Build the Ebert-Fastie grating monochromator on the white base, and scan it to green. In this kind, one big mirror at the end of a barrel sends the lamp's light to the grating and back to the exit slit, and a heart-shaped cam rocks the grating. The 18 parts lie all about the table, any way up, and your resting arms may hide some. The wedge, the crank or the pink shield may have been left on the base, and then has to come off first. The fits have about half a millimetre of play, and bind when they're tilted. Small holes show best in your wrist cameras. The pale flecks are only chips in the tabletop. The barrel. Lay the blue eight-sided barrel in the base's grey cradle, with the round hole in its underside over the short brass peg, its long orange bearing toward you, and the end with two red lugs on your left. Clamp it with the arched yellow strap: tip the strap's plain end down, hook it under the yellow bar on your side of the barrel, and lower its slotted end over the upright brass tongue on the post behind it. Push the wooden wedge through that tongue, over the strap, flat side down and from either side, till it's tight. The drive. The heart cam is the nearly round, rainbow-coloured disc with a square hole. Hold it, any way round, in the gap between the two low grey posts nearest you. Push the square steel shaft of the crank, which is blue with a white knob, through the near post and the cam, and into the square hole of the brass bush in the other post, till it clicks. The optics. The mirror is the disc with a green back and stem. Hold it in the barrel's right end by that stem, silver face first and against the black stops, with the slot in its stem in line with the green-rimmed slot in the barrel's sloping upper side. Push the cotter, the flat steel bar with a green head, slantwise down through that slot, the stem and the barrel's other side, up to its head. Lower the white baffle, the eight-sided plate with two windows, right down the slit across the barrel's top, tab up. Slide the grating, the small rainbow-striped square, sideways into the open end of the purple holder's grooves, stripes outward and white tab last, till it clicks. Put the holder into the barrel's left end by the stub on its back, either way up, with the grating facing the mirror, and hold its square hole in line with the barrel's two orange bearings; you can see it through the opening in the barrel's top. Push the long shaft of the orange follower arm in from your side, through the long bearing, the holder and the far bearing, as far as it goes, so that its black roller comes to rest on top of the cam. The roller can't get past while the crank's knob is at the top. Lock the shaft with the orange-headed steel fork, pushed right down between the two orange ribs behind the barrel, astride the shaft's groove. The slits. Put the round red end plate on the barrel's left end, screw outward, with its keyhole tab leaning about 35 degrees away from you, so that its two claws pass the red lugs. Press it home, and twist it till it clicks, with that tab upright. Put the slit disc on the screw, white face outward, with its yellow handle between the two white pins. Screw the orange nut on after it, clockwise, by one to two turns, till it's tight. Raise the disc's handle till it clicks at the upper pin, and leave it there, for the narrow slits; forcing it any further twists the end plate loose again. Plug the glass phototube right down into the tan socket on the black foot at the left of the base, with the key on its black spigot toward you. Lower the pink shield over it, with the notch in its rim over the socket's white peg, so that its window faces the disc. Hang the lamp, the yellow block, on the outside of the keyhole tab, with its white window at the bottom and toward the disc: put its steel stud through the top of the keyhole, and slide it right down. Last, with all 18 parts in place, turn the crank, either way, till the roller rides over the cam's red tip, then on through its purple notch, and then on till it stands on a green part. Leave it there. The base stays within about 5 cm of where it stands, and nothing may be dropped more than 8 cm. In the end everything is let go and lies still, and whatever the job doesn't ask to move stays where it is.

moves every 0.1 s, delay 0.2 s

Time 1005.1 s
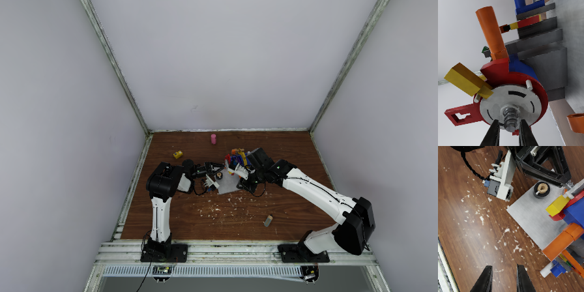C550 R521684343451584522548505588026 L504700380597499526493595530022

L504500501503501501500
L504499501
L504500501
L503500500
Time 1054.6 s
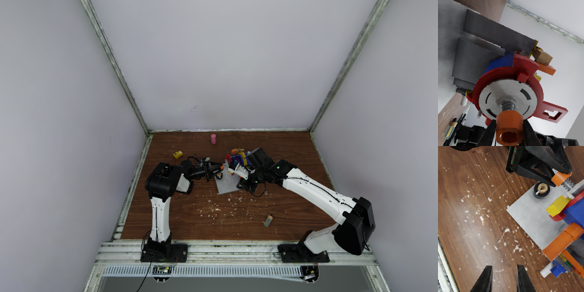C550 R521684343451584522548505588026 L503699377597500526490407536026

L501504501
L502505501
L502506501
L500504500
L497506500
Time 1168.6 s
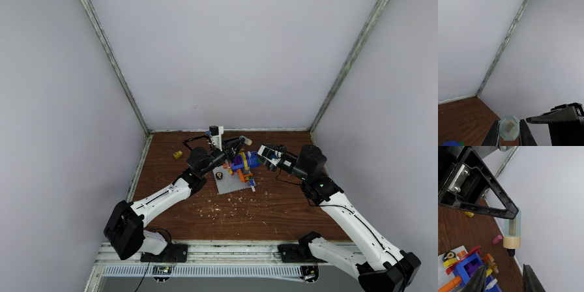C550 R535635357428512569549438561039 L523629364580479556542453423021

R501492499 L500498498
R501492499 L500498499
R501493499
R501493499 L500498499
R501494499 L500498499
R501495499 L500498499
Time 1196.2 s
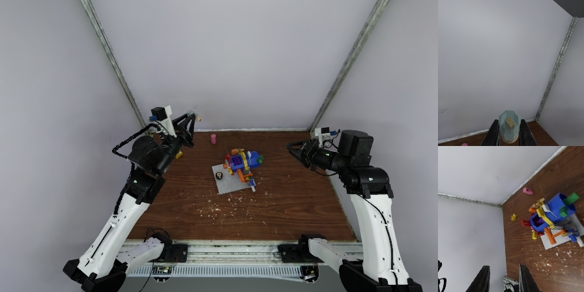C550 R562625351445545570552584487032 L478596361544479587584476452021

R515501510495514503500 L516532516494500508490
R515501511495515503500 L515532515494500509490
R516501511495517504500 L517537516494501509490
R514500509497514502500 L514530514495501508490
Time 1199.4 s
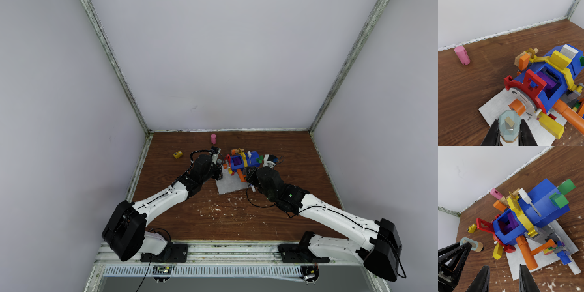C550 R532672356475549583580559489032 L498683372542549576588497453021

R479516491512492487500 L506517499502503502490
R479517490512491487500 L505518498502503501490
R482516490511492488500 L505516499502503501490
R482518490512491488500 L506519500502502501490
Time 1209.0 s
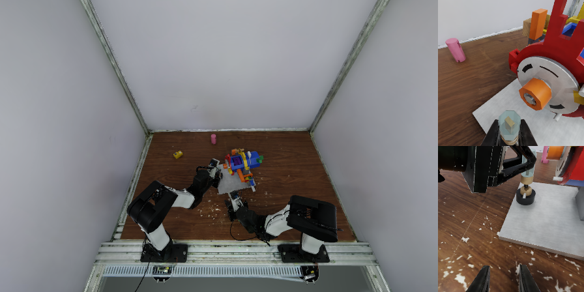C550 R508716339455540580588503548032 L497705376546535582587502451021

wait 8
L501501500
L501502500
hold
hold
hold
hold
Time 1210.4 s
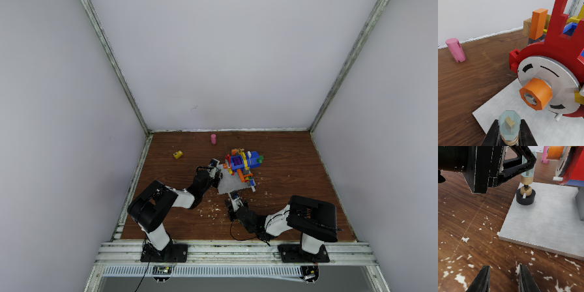C550 R508716339455540580588503548032 L497706377546535582587502451021

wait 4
L500501500
L500502500
L500504500
L500504500
L500503499
hold
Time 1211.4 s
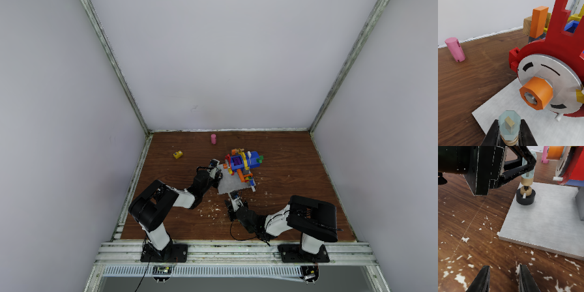C550 R508716339455540580588503548032 L497706377546535582587502450021

hold
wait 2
L499502500500505500490
L499502501501510500490
L499503501501512501490
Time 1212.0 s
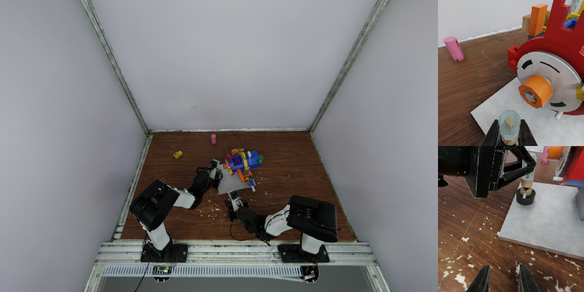C550 R508716339455540580588503548032 L497707376546535581587502450021

L500503500502512501490
L500503500502504501490
L499503500501496501490
L499503501501490502490
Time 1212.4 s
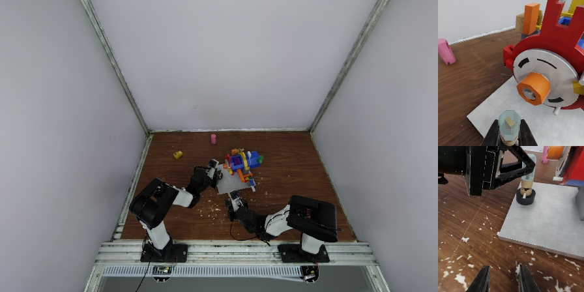C550 R508716339455540580588503548032 L497707377554534577581500442021

L497504502500485502490
L497504502499483501490
L496503502499482500490
L496503503499488499490
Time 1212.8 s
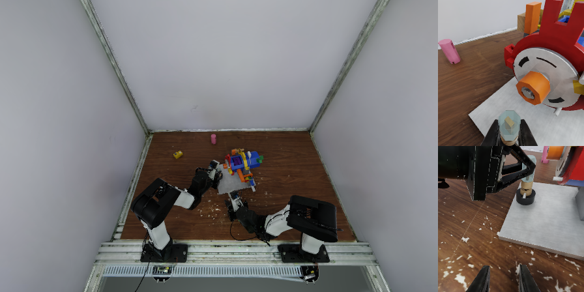C550 R508716339455540580588503548032 L498708376549533581585503448021

L496504503498495499490
L497506503498503500490
L498507502499508500490
L498506501499507500490
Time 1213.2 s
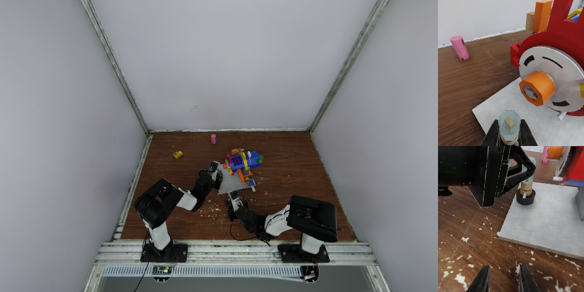C550 R508716339455540580588503548032 L498708376542533585589503455021

L499504500500505501490
L499504501499503502490
L499504501
L498504501
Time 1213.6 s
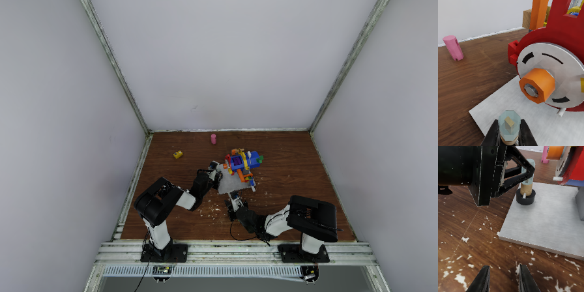C550 R508716339455540580588503548032 L497709376547533582587501450021

L498504501
L498504501
L498504501
L498504501
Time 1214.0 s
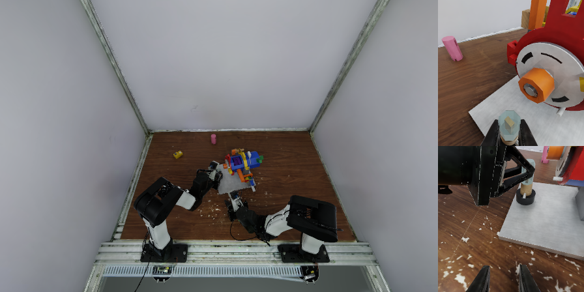C550 R508716339455540580588503548032 L497709376548533582586502449021

L498504501
L498504501
L498504501
L499504501
L499502500499499501514
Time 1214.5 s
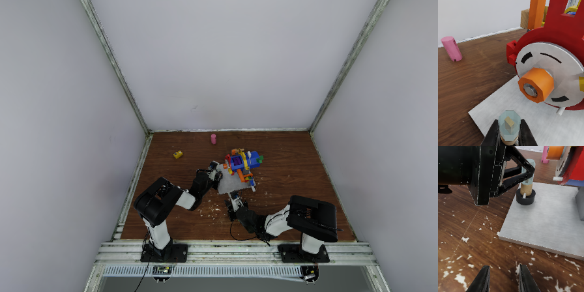C550 R508716339455540580588503548032 L497709376548533581586502449021

L499500500500500500508
L499497499501501499505
L499493498502501498500
L500495498
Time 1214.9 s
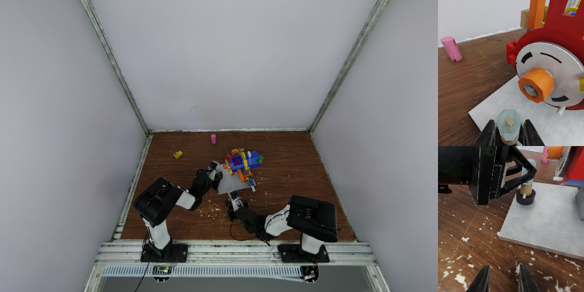C550 R508716339455540580588503548032 L497709377548533581586502449030

L501495497
L501496499501501499500
L501498499
L501499499500500500500
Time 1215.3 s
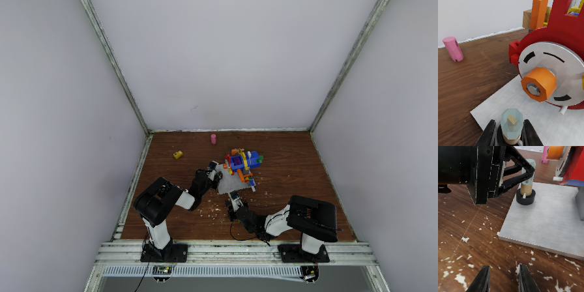C550 R508716339455540580588503548032 L497709377548532582586502449029

L501500499
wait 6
L496497492
L491494484
L487490477
L486483476
L487466475
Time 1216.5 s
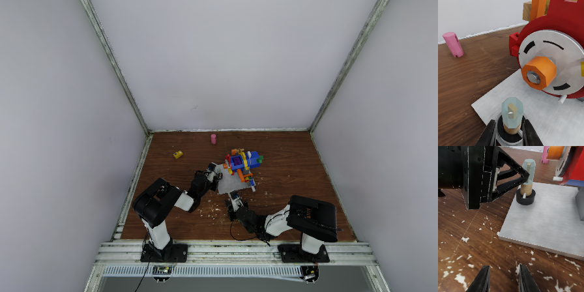C550 R508716339455540580588503548032 L495710374548534581586502449029

L488455472502501499500
L491440474503502499500
L493440477503502499500
L495447481501503502500
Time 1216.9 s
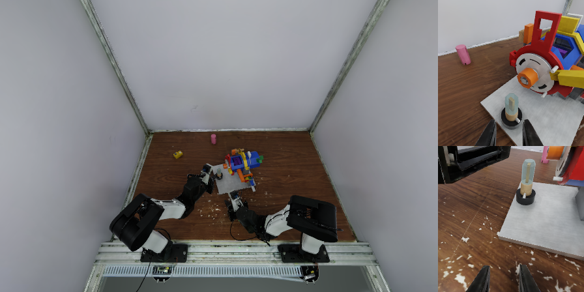C550 R508716339455540580588503548032 L491696366550526583585502448029

L497446484501504502500
L497442485503505502500
L497439484505506502500
L497438484506507502500
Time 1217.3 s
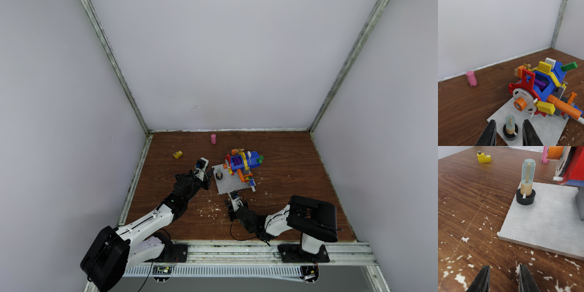C550 R508716339455540580588503548032 L489673362552517584585503447029

L497437484507508502500
L494435484508508502500
L494433484509508503500
L495431486511509504500
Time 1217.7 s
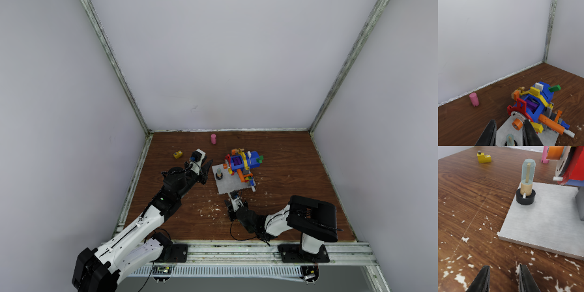C550 R508716339455540580588503548032 L488652358557508582582507443029

L496430487511510505500
L498434500512511508500
L502439511511512511500
L504462524508512512500
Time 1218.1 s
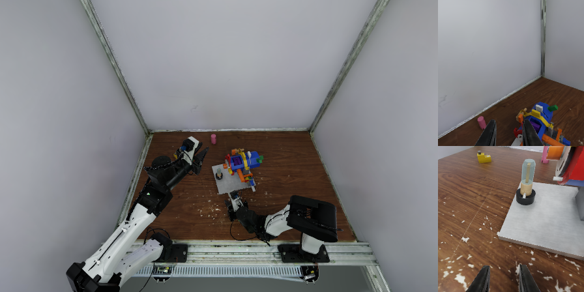C550 R508716339455540580588503548032 L485627356562497579578517440029

L506486531503511512500
L506503534500511511500
L505501519501509508500
L503498517502508505500
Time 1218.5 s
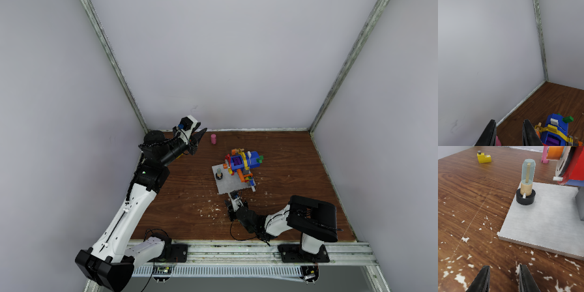C550 R508716339455540580588503548032 L485615369567498574571529436029

L501500518502507504500
L498503528501506504500
L498503523501505503500
L497504521501505502500
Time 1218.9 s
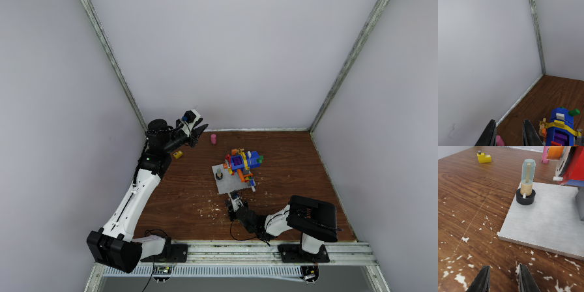C550 R508716339455540580588503548032 L485619378571504570565532432029

L496504521502505502500
L495505527502505502500
L496502521503504501500
L496506520502504501500
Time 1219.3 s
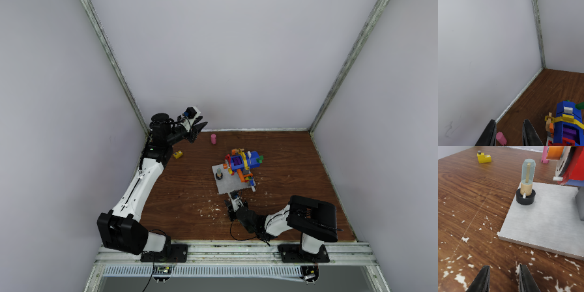C550 R508716339455540580588503548032 L483625388573509568562531428029

L495507519502504501500
L493510525502504501500
L494507520501503500500
L494509519501503500500
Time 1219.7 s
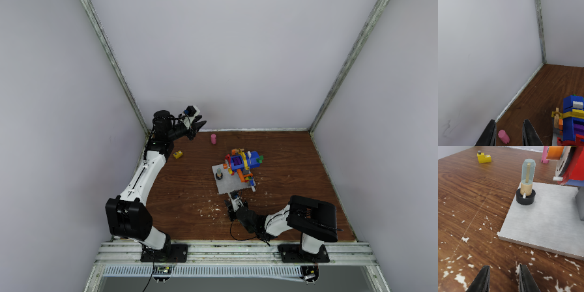C550 R508716339455540580588503548032 L481632397574512566560531426029

L494509519501503500500
L492512523501504500500
L493509518501503500500
L493513517501503500500
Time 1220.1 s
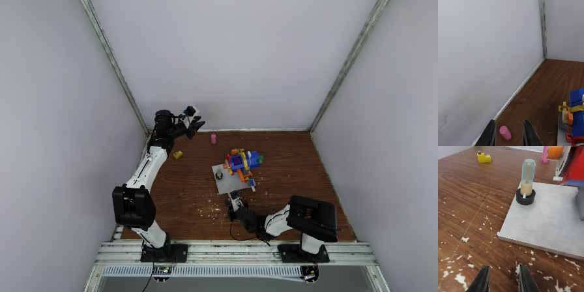C550 R508716339455540580588503548032 L479640405575515565559528425029

L493514516501503499500
L491518520500503499500
L492514517
L492515516500503499500
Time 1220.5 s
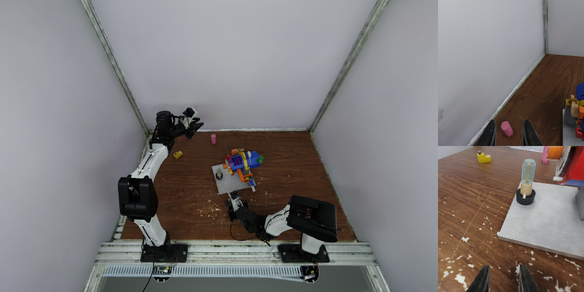C550 R508716339455540580588503548032 L476649411575518563558525423029

L493515515501503499500
L492520518500503499500
L493516515
L493518514500503499500
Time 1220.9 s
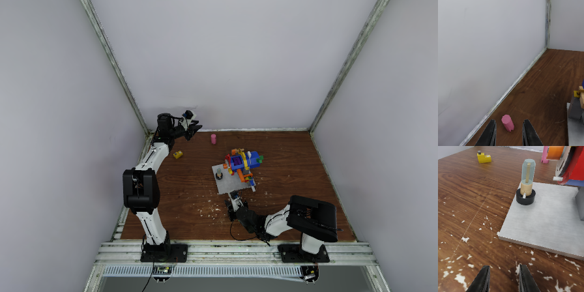C550 R508716339455540580588503548032 L473659417576520562558522422029

L493518514500503498500
L491523516500503498500
L493518513
L494520512499502498500
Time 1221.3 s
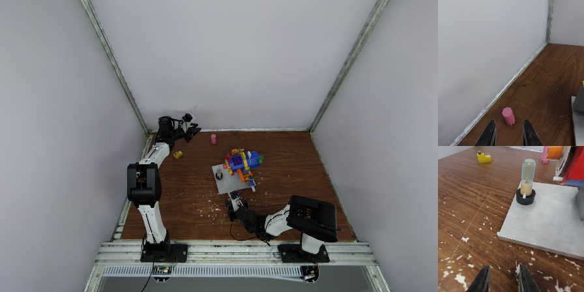C550 R508716339455540580588503548032 L471669422576522561558518420029

L495520512499502498500
L494526514499502498500
L494521511499502498500
L494524511498502498500
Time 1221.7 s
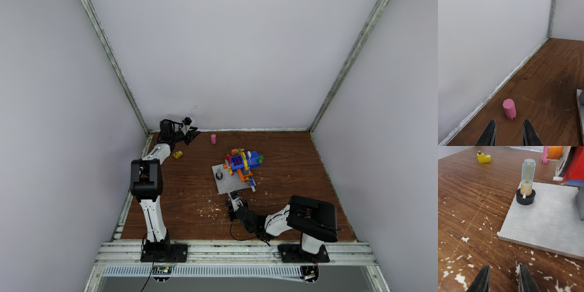C550 R508716339455540580588503548032 L469679425577524559558514420029

L496523511498502497500
L497528512498502497500
L497523509498502497500
L500525509498502497500
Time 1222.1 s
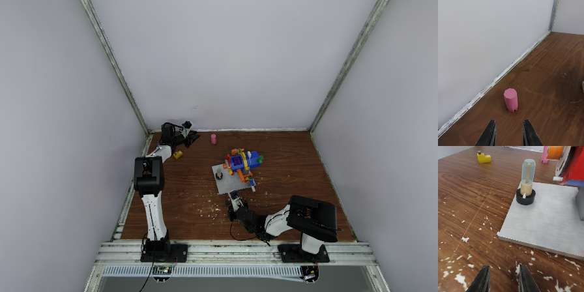C550 R508716339455540580588503548032 L467690429577526558558511419029

L502525510498502497500
L504529512498501496500
L504523509497501496500
L511522509497501496500
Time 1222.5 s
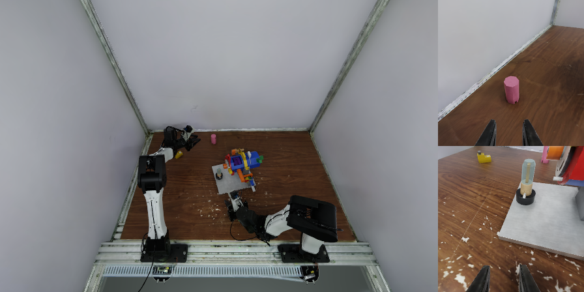C550 R508716339455540580588503548032 L467702431578527557558507419029

L516516511499501496500
L520513513500501497500
L522514511500501497500
L517511509
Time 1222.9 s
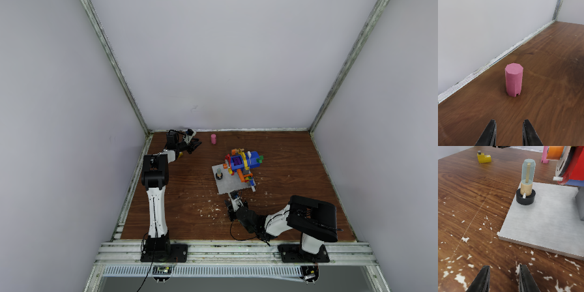C550 R508716339455540580588503548032 L468711434578527556558503419029

L514505510
L511500511
L511497511
L512498509
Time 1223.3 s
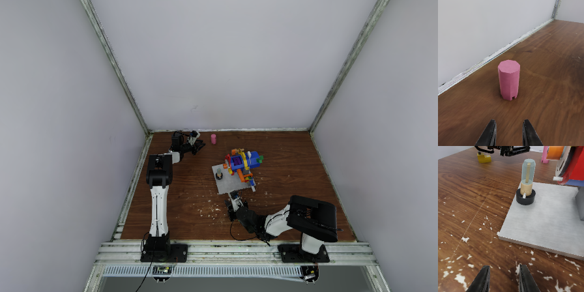C550 R508716339455540580588503548032 L473717435579527555557501418029

L512501508
L511503508
L511503508
L509502506
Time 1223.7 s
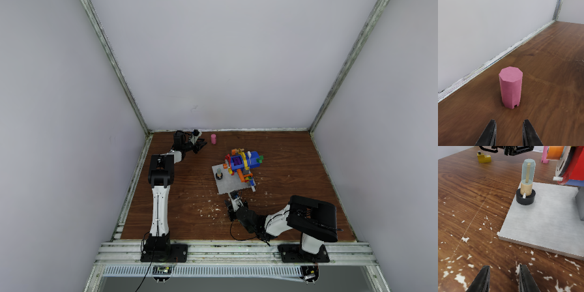C550 R508716339455540580588503548032 L476716438579526556557503418029

L507501504
L505500503
L504500503
L503500501
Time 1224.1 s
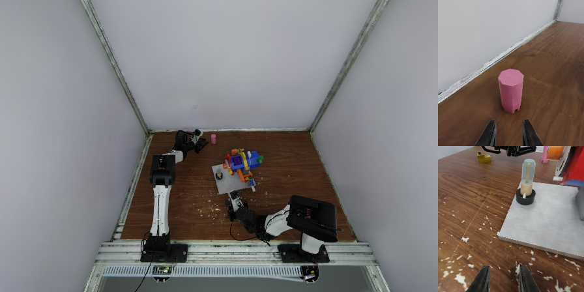C550 R508716339455540580588503548032 L477717439579525556557503418029

L503501500
L503502500
L503501500
L503501500
L503502500
L503501500
L503501500
L503501500
L503501500
L503501500
L503501500
L502502500
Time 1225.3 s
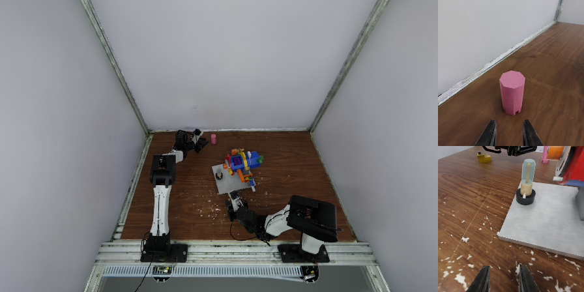C550 R508716339455540580588503548032 L478716440579525556558502418029

L501502500
L500502500
hold
hold
